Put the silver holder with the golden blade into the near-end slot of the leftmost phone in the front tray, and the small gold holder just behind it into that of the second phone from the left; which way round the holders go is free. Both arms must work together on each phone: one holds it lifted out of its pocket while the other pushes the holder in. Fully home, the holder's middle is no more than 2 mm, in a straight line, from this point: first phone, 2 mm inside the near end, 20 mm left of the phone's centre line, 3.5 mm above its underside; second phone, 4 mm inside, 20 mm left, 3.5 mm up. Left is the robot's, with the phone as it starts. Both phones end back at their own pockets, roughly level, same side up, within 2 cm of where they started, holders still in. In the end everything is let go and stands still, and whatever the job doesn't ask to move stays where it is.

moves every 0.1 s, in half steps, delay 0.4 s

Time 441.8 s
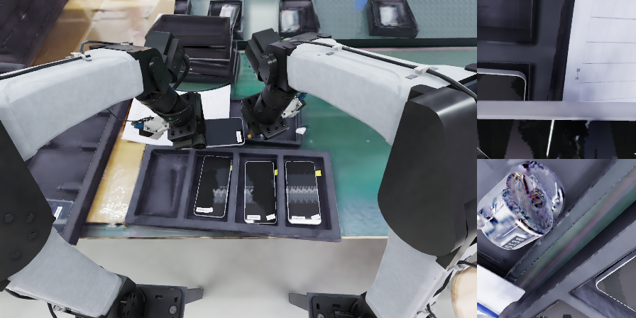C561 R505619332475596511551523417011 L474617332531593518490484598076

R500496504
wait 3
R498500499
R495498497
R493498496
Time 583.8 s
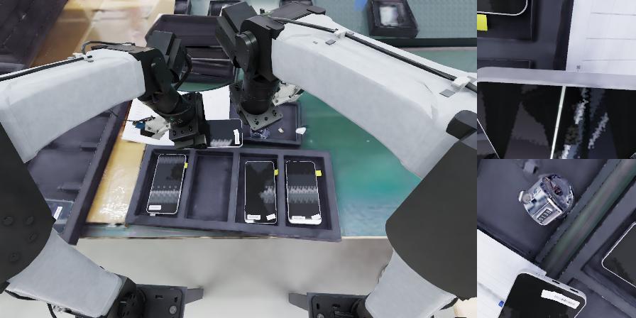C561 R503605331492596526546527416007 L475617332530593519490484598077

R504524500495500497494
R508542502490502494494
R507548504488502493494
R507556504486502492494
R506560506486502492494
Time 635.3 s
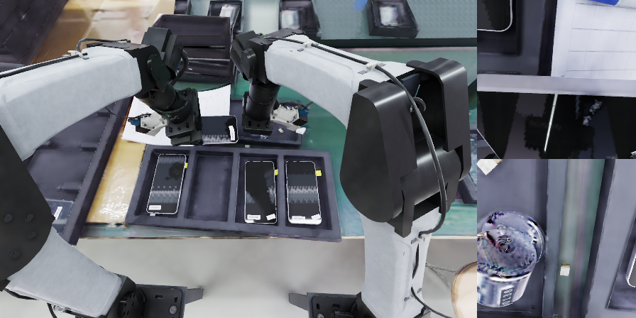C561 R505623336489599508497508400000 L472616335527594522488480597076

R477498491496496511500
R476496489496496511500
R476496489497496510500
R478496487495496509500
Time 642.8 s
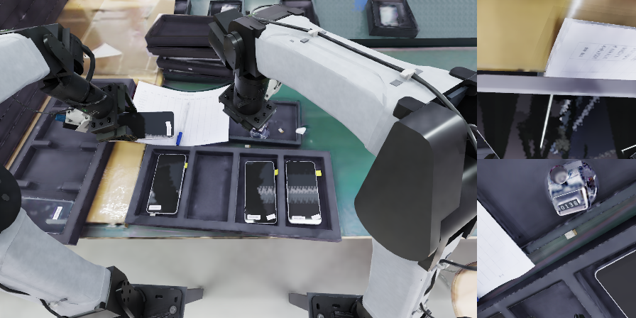C561 R500610331491598518580517442026 L432613337525594523486480597076

R498532496491450492500 L502504501
R497528498492452493500
R497524501494462494500
R497524501494464494500
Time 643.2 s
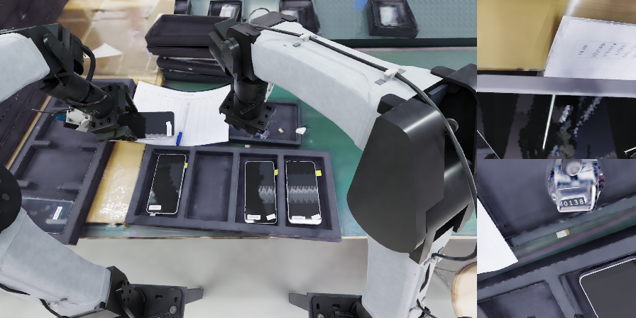C561 R501614329494599512592510461026 L433613337526594522487480597076

R498526496493462492500
R498526496493466492500
R497522498494476494500
R499518502496486495500
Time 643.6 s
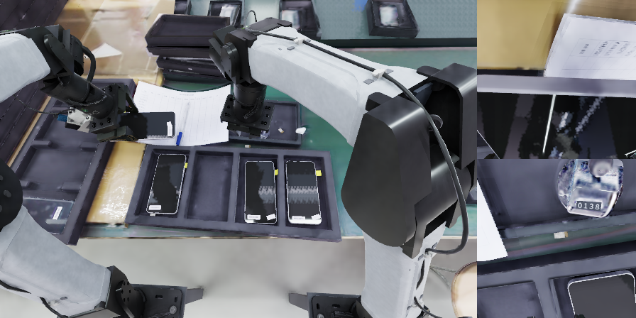C561 R501616329496599510598506480026 L433614337528593522487481597076

R501516503498492496500
R501516503498496496500
R503516499496496495500
R502516501
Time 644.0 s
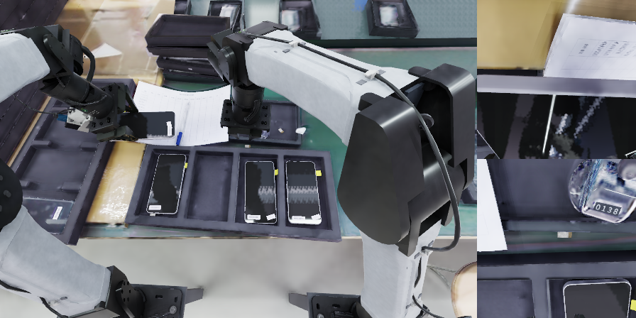C561 R500617328496600509600505492026 L433614337528593522487481597076

R498508503
R497500505
R497492505
R497492505
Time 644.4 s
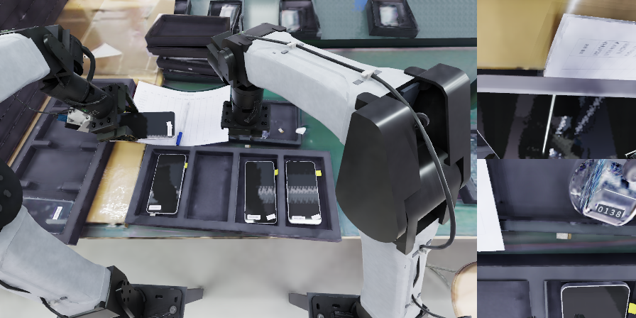C561 R501619328498600507600503494026 L433614337528593522487481597076

R497494505
R498496503
hold
hold
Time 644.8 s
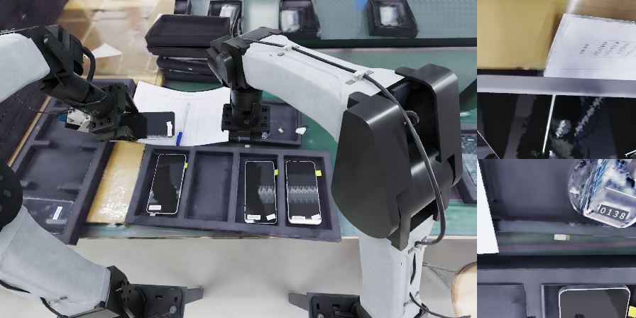C561 R501620328498600507600502495026 L433614337528593522487481597076

hold
R501508505
R503516511
R506522517
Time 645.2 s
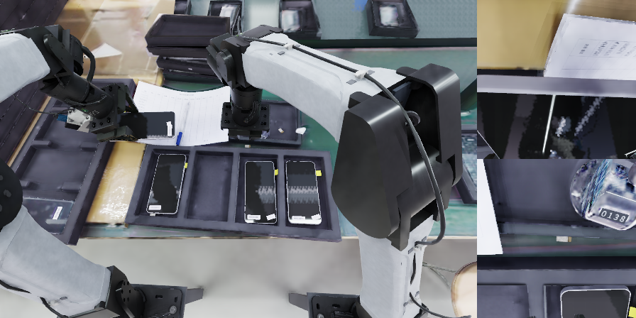C561 R500619328498600507600503495026 L433614337528593522487481597076

R508528523
R507528527503502502500
R509524528
R514524520
R517530510497502498500
R516534505495502497500
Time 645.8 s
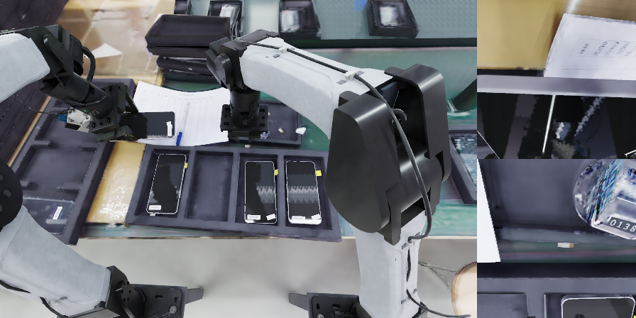C561 R500623330498600507600502496026 L433614337528593522487481597076

R515536502493502496500
R514528504495504497500
R514526504495504497500
R513524505
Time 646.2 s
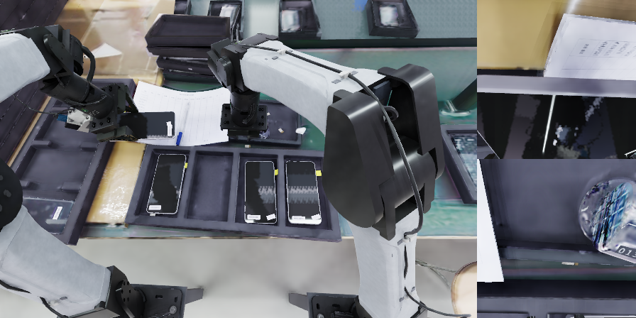C561 R500625332498600508600503496026 L433614337528593522487481597076

R513526505
R513526505497504498500
R514524504
R515522502495504497500
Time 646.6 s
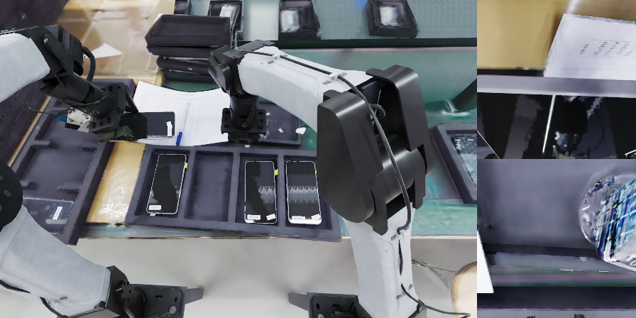C561 R500628332499600506600501496026 L433614337528593522487481597076

R515514502
R514508504
R513506505
R514506504
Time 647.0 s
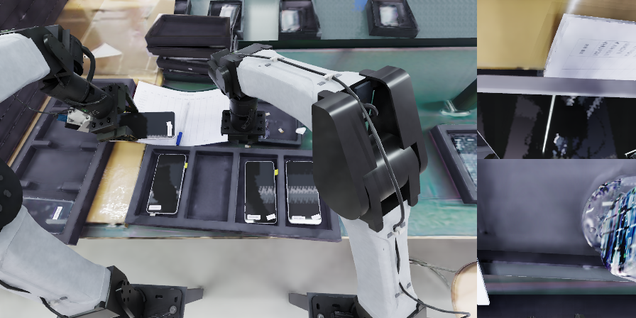C561 R500631332499600505600501496026 L433614337528593522487481597076

R511506504
R508506502
R503506499
hold
hold
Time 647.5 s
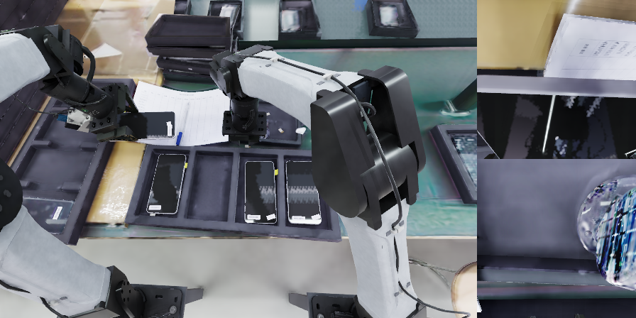C561 R501631332500600505600501495026 L433614337528593522487481597076

hold
R501506498
R501512498497500501500
R502518497496500500500
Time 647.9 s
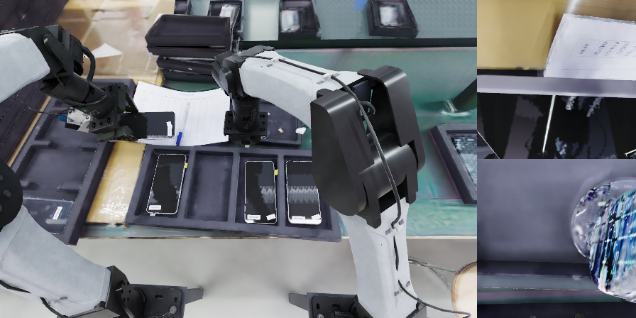C561 R501632332500600504600500495026 L433614337528593522487481597076

R502522497
R500520496496498500500
R499518497
R499520497496498500500
R499524497
R499520495
R497520494
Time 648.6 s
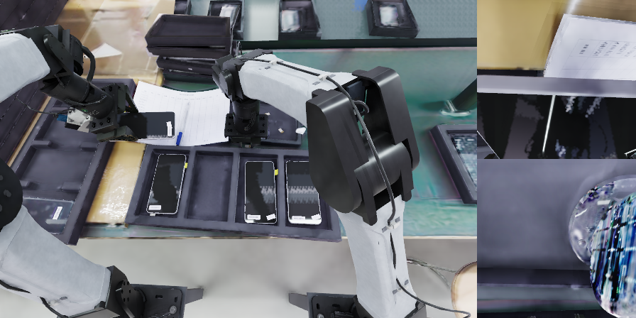C561 R502634332501600502600499494026 L433614337528594522487481597076

R496522491496498500500
R497526489494498499500
R498528487492498498500
R496526486492498498500
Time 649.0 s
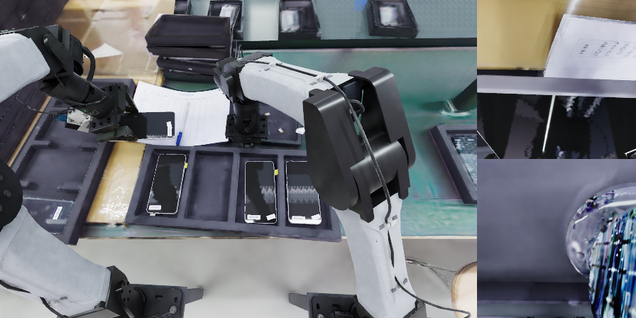C561 R502636333501600502600499494026 L433614337528594522487481597076

R496524486494498499500
R495522488494498499500
R497522485492498498500
R497522485492498498500
